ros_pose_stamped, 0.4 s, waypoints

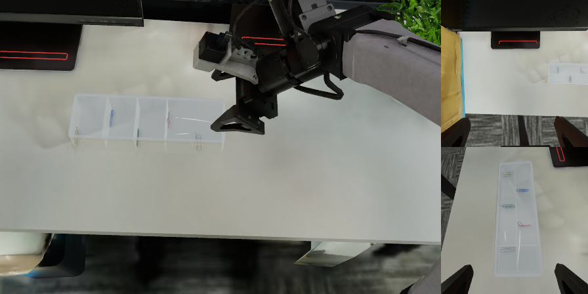R 334 -32 125, 0 70 -72, 100 -5 -5, 91. L 273 353 328, 50 -1 -87, -2 -100 0, 92. Camera 1 19 705, 40 -8 -91, -3 -100 7
right_pose: {position: {x: 0.3341, y: -0.0324, z: 0.1246}, orientation: {x: -0.679, y: -0.630, z: -0.257, w: 0.276}}
right_gripper: {position: 0.0914}
left_pose: {position: {x: 0.2731, y: 0.3533, z: 0.3279}, orientation: {x: 0.966, y: -0.010, z: 0.257, w: 0.001}}
left_gripper: {position: 0.0920}

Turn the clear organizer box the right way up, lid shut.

right_pose: {position: {x: 0.3349, y: -0.0374, z: 0.1349}, orientation: {x: -0.669, y: -0.640, z: -0.268, w: 0.267}}
right_gripper: {position: 0.0920}
left_pose: {position: {x: 0.2731, y: 0.3532, z: 0.3279}, orientation: {x: 0.966, y: -0.010, z: 0.257, w: 0.002}}
